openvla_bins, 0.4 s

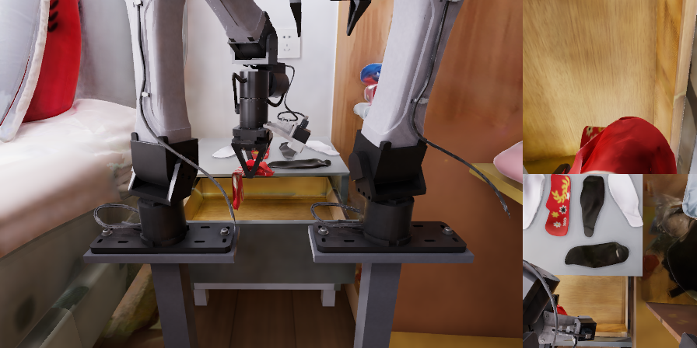R 121 -282 622, 3 66 75, 100 -2 -3, 92. L -17 -13 674, -2 96 28, -16 28 -95, 56. Camera 594, -3 -94 -35

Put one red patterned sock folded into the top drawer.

128 128 128 128 128 128 255 128 154 134 129 118 123 141
